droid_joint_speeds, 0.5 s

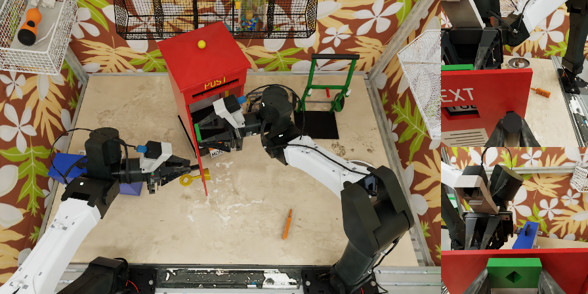R joints 30 107 74 35 -74 1, 316 67 285, -24 97 0, 97 24 -1, 46. L joints -9 64 44 -12 67 30, 246 104 256, 17 -96 -20, -99 -17 0, 16. Camera -5 10 855, 45 2 -89, 1 -100 -2

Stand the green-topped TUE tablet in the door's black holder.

[0.00, 0.00, 0.01, 0.01, -0.01, 0.02, 0.33, 0.00, 0.00, 0.00, 0.00, 0.00, 0.00, 0.99]
